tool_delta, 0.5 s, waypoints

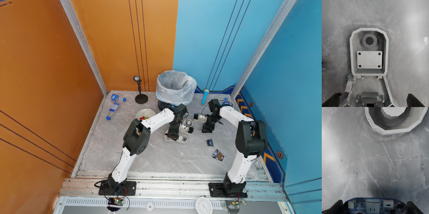R 320 815 488, -18 98 8, 37 -1 93, 72. L 112 797 425, 21 98 -6, -27 0 -96, 80. Camera 865, 1 77 64, 100 -1 0

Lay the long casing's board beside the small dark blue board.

R484504524503497498493 L524493507500495499499
